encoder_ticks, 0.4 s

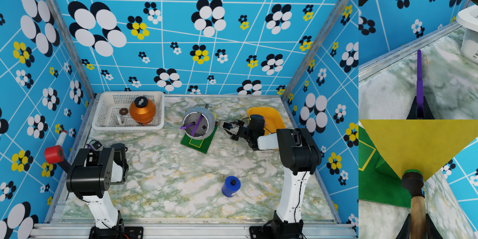R joints 4 123 60 34 -39 -61, 500 -166 45, 63 68 -37, 72 -33 61, 19. L joints 3 102 22 44 -43 -27, 332 436 23, 56 71 -43, 79 -62 0, 7. Camera -126 86 876, 62 -2 -78, -1 -100 2
2090,3449,2732,2437,1599,1355,19,2079,3210,2303,2544,1561,1741,7

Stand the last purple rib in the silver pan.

2096,3439,2746,2399,1594,1368,7,2072,3121,2318,2431,1548,1744,0
